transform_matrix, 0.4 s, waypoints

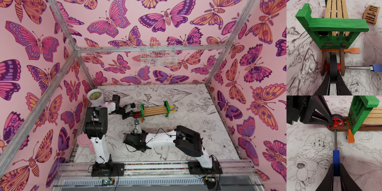R 239 118 44, 77 9 -63, 14 -99 2, 15. L 373 154 50, 10 -75 -65, -99 -13 0, 14. Camera -125 71 887, 64 0 -77, -2 -100 -2
right matrix: 0.620 0.137 0.772 0.239 0.103 -0.990 0.093 0.118 0.778 0.021 -0.628 0.044; gripper: 0.015
left matrix: 0.086 -0.991 0.102 0.373 -0.646 -0.133 -0.752 0.154 0.759 -0.002 -0.652 0.050; gripper: 0.014

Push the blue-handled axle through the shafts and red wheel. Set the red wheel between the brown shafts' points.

right matrix: 0.621 0.137 0.772 0.251 0.104 -0.990 0.092 0.119 0.777 0.023 -0.629 0.045; gripper: 0.000
left gripper: 0.000
